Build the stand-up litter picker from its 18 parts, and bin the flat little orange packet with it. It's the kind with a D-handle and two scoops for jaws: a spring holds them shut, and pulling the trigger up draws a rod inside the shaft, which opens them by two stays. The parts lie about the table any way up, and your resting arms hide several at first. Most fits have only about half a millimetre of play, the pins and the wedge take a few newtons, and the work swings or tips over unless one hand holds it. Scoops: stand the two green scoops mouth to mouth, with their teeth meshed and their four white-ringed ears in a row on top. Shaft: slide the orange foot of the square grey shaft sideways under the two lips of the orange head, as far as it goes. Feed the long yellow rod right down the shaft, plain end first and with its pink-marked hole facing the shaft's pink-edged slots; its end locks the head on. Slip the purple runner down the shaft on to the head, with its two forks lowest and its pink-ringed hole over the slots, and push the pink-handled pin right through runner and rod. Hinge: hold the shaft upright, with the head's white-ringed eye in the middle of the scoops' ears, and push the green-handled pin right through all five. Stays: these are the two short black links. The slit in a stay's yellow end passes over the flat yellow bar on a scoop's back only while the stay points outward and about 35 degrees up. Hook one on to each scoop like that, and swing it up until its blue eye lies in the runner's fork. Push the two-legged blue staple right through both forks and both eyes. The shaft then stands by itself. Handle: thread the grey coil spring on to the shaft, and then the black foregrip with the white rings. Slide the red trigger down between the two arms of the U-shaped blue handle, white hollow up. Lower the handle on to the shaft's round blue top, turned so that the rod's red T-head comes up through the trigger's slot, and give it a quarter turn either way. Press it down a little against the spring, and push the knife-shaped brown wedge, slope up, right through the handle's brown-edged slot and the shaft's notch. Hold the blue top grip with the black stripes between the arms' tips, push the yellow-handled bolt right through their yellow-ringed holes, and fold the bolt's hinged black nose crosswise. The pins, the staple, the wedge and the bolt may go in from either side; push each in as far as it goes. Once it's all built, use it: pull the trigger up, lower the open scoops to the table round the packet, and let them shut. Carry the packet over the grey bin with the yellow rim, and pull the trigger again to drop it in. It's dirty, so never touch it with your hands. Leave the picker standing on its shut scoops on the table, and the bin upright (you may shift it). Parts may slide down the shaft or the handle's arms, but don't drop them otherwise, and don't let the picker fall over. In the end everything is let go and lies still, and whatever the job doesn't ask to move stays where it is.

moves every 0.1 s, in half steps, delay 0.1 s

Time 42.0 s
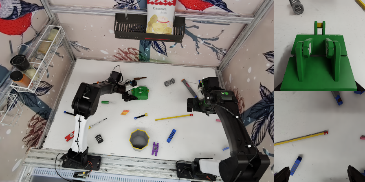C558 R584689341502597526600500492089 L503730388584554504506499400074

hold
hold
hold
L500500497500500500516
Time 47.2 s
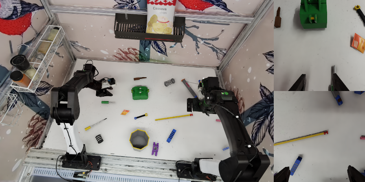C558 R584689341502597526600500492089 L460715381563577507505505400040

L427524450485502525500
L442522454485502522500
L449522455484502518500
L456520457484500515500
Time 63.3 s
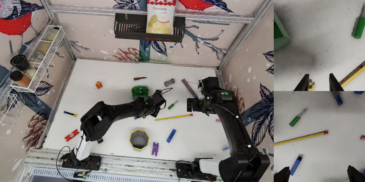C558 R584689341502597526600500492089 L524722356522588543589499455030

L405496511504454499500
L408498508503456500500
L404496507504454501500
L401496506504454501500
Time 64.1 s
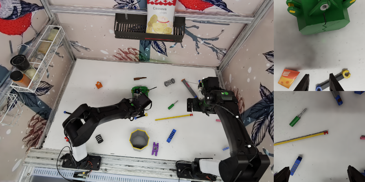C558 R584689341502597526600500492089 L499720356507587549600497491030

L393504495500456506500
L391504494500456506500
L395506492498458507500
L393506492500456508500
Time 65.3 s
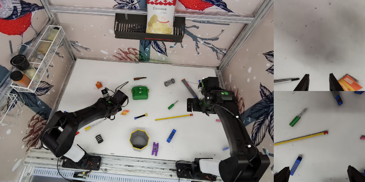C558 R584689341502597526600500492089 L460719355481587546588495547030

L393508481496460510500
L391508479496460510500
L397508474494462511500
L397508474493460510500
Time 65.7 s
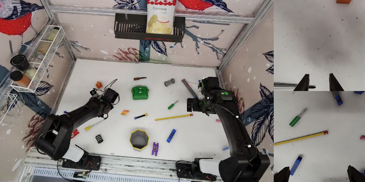C558 R584689341502597526600500492089 L446718355472587541578495563030

L394506474493460510500
L399508472493462510500
L399508470493462510500
L399508470493462510500
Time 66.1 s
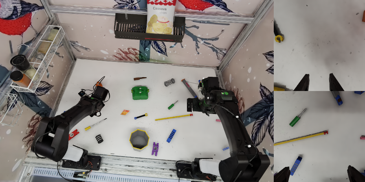C558 R584689341502597526600500492089 L433718354465587535565495576030

L404508470491464508500
L403508468491462508500
L410508470491464508500
L416506470493466507500
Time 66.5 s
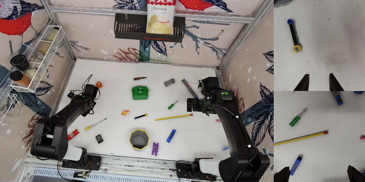C558 R584689341502597526600500492089 L419718353459587528549495587030

L438506473491474505500
L447506476491478505500
L455506479491482505500
L457506481491482505500
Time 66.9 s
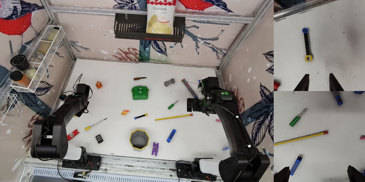C558 R584689341502597526600500492089 L411718351456587523539495592030

L462506484491484505500
L466506485491486505500
L469506485491486505500
L469508485491486505500
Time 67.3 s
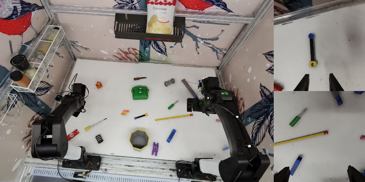C558 R584689341502597526600500492089 L407718351455587521534495594030

L469506485490486504500
L471508484490486504500
L476506484491490505500
L485508484490492504500
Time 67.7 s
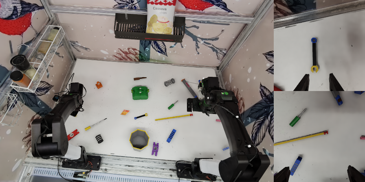C558 R584689341502597526600500492089 L404717351454587519530495595030

L488508484490494504500
L488508484490494504500
L488508484490494504500
L488508484490494504500
L489506486491494505500
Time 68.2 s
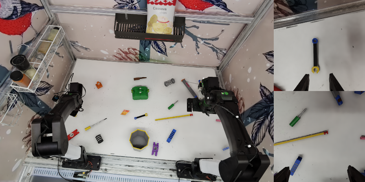C558 R584689341502597526600500492089 L404718350454587517529497596030

L493502490496496504500
L494500494
hold
hold
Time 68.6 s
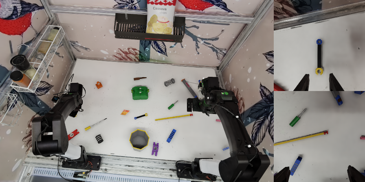C558 R584689341502597526600500492089 L403718349452587514528500596030

hold
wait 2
L491520503
L483540505
L486540505
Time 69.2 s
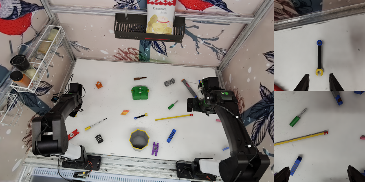C558 R584689341502597526600500492089 L401719349452586514526499597030

L489546503
L491542508500506500500
L490542507
L493538504499506499500
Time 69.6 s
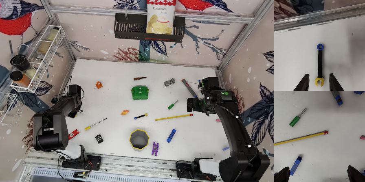C558 R584689341502597526600500492089 L399726350451586513525500597030

L496532504500506497500
L499528504501506499500
L500530503500506497500
L501530501499506496500
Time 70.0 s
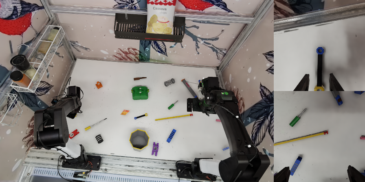C558 R584689341502597526600500492089 L397729350451586513526500597030

L501530501499504496500
L503530500499506496500
L506526497499506496500
L506520497499506496500
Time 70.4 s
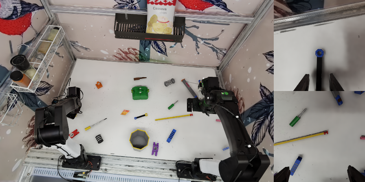C558 R584689341502597526600500492089 L396731351450586513526500597030

L507514499499504496500
L509514497499504496500
L509514497499504496500
L509514497499504496500
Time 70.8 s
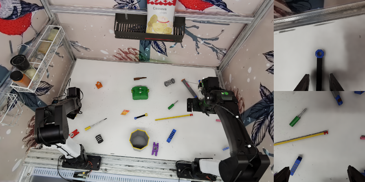C558 R584689341502597526600500492089 L396732351450586514526499597030

L507512496499504496500
L507510496
L504504499
hold
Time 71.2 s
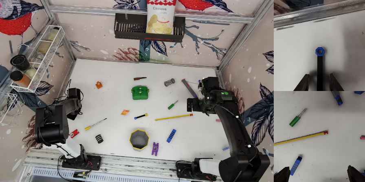C558 R584689341502597526600500492089 L397733350452587514527500596030

hold
hold
hold
L500500500500500500470
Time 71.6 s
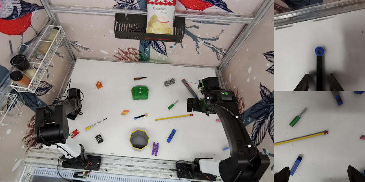C558 R584689341502597526600500492089 L397733350452587514528499596030

L500500500500500500470
L500500500500500500489
L500500500500500500493
L500500500500500500493
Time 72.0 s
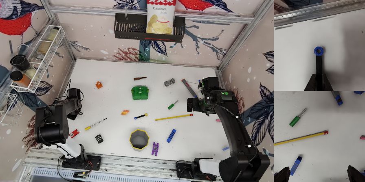C558 R584689341502597526600500492089 L397733350452587514528500596008

L500500500500500500493
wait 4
L500468500
L500438500
L527426505500512500493
L552422514504522501492
L563442511501526501492
L578464506499532501492
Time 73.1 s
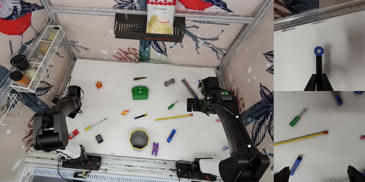C558 R584689341502597526600500492089 L403724351454587518536499593008

L579474507499532501492
L580476509501532501492
L582478507501532501492
L582482504501534501492
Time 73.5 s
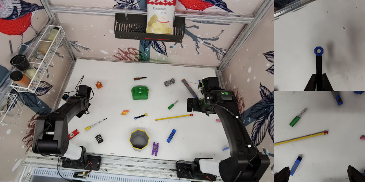C558 R584689341502597526600500492089 L416722353458587526552500585008

L579484504501532501492
L581484503501532501492
L583484503501534501492
L579482504501532501492
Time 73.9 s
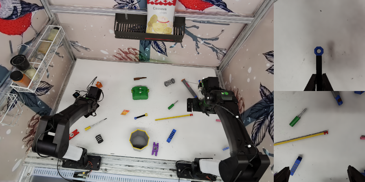C558 R584689341502597526600500492089 L429722353463587533567501574008

L580478509503534500492
L583476512503534500492
L585474516504532499492
L590476519504534499492
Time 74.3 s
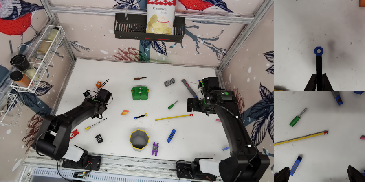C558 R584689341502597526600500492089 L442720354470587539580501560008

L590482516503534500492
L587484513501534499492
L592484515501536499492
L594480517503536497492
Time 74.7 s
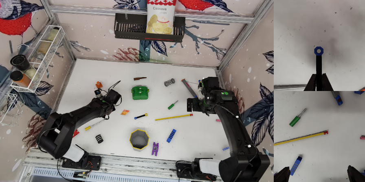C558 R584689341502597526600500492089 L455720355477587543590501545008

L594482517503536497492
L597480518504536496492
L597480518504538496492
L597480518504536496492
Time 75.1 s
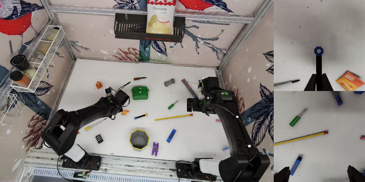C558 R584689341502597526600500492089 L468719356486588546596502527008

L600480518504538496492
L603480518504538496492
L599480516504538496492
L603478515504538496492
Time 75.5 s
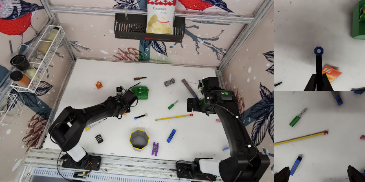C558 R584689341502597526600500492089 L482718358495588548600502508008

L604478516504540496492
L592480515504534496492
L593480513504534496492
L597480512504536496492
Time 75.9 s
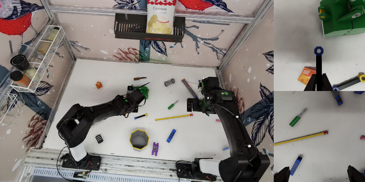C558 R584689341502597526600500492089 L494717359503588548600502491008

L587480510503532494492
L592480509503534494492
L595480509503536494492
L592480509504534496492
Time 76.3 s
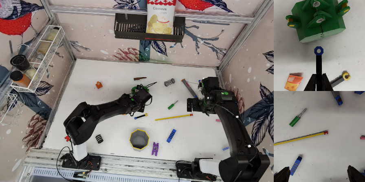C558 R584689341502597526600500492089 L506716361511588547597501475008

L596482505503538497492
L599482505501540496492
L599482505501538496492
L597498509501536496492
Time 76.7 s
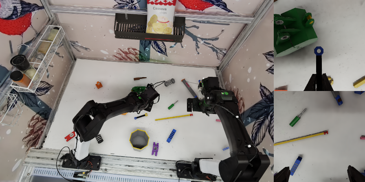C558 R584689341502597526600500492089 L520715363520587545591500459008

L592516512501534499492
L587528516501532499492
L568540518500522497492
L551538518501514496492
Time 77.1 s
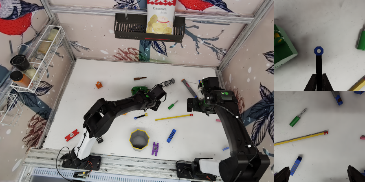C558 R584689341502597526600500492089 L530722366524588540584502446008

L539532518503508492492
L536522521504506490492
L535512519506504489492
L531508515506504489492
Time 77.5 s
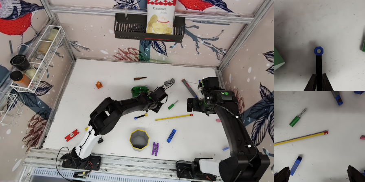C558 R584689341502597526600500492089 L532729366524589539583502444008

L528506512504502490492
L525506509506502492492
L521512507504502493492
L518516505503502494492
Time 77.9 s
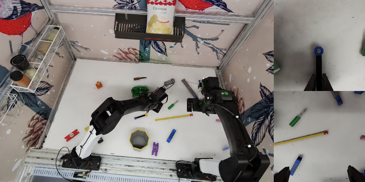C558 R584689341502597526600500492089 L534730367527588540582501443008

L514520503
L513518502
L513512502
L513506502
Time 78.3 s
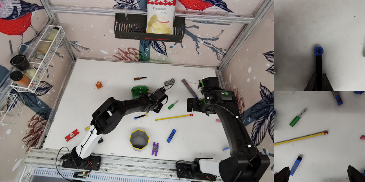C558 R584689341502597526600500492089 L534733367527588540582501443008

L513502502
L513502502
L513502502
L510504502
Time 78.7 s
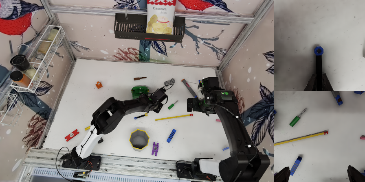C558 R584689341502597526600500492089 L535733368527587541582500443008

L508502500
L506500500
hold
hold
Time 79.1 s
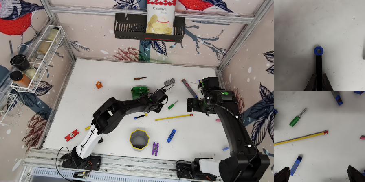C558 R584689341502597526600500492089 L535733368528587541582500443008

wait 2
L500498500500500500516
L500498500500500500516
L500498500500500500513
hold
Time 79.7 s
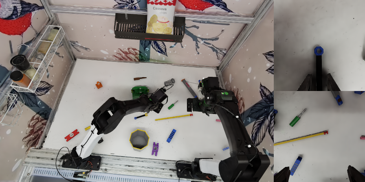C558 R584689341502597526600500492089 L535733368528587541582500443023

hold
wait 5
R519508482503514497460 L496476493
R538516464506526494460 L495454486
R549522450509536495463 L471434490506494500517
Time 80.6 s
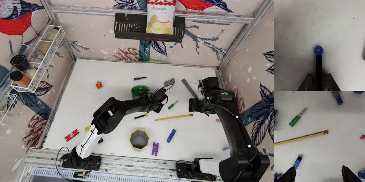C558 R584691338503597525599500490050 L535733368528587540582500443023

R559518449511542492484 L452414496511488497517
R550512466511538492492 L446410502514486497509
R549514467511536492500 L435420516521480496500
R549516467511538492500 L423440524524474496500
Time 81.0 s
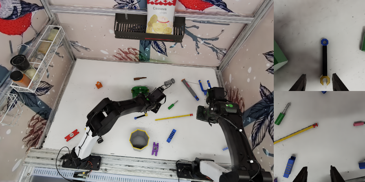C558 R591694330510596527596498472034 L530724366527585544583502445039

R549516464510536490500 L413458528526472498500
R550514463510538490500 L409454541528468495500
R553516463510538490500 L413444548534466492500
R552518464510538490500 L420438546534468489500
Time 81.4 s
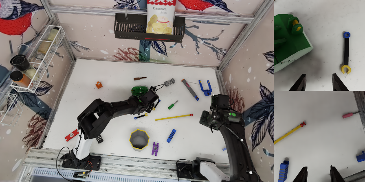C558 R598697323517594528589497455034 L515723368519582554589509455039

R550518463510536490500 L420436546537468489500
R550516463510536490500 L416436545537468489500
R550516463510536490500 L416440542536468491500
R550516460510536490500 L414440544536468491500
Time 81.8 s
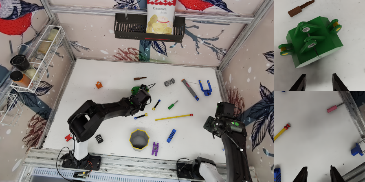C558 R605700316525593528580497440034 L502720372512574566594513468039

R550518460509536489500 L413438542537466489500
R549516461509534489500 L414440541536468491500
R552518459509536489500 L411444541537466492500
R555518456509538489500 L411448543537464492500
